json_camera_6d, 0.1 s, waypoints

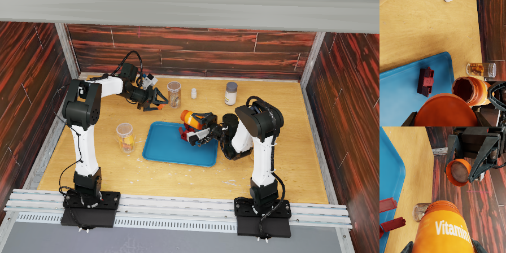R 20 -23 1336, -77 -40 50, 0 -78 -63, 54. L -113 -92 1366, 83 29 47, 55 -38 -75, 53. Camera 1093, 1 -68 -73
{"right": {"position": [0.020, -0.023, 1.336], "rotation": [-0.637, 0.484, -0.600, -0.004, -0.780, -0.625], "gripper": 0.054}, "left": {"position": [-0.113, -0.092, 1.366], "rotation": [0.043, -0.879, 0.475, 0.549, -0.377, -0.746], "gripper": 0.053}}

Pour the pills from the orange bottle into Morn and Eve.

{"right": {"position": [0.033, 0.007, 1.331], "rotation": [-0.676, 0.474, -0.565, -0.045, -0.791, -0.610], "gripper": 0.043}, "left": {"position": [-0.112, -0.084, 1.366], "rotation": [0.171, -0.924, 0.341, 0.619, -0.169, -0.767], "gripper": 0.042}}
